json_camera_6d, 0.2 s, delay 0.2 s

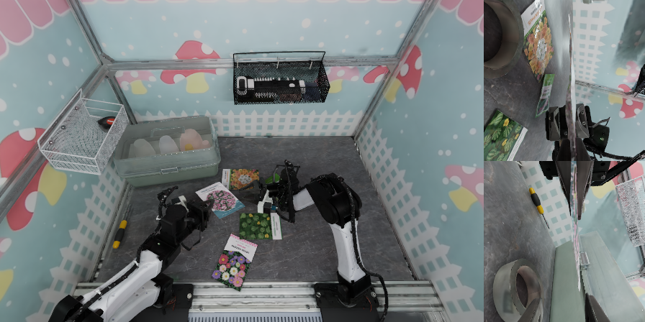R 4 130 876, -99 12 -10, -6 -88 -48, 33. L -111 152 814, 52 -42 74, 6 -85 -53, 4. Camera 881, 0 -63 -78
{"right": {"position": [0.004, 0.130, 0.876], "rotation": [0.144, 0.464, -0.874, -0.064, -0.877, -0.477], "gripper": 0.033}, "left": {"position": [-0.111, 0.152, 0.814], "rotation": [-0.854, -0.316, 0.412, 0.061, -0.849, -0.525], "gripper": 0.004}}

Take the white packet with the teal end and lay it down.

{"right": {"position": [0.085, 0.124, 0.865], "rotation": [-0.241, 0.434, -0.868, -0.085, -0.900, -0.426], "gripper": 0.033}, "left": {"position": [-0.126, 0.193, 0.807], "rotation": [-0.702, -0.510, 0.497, 0.182, -0.804, -0.566], "gripper": 0.000}}
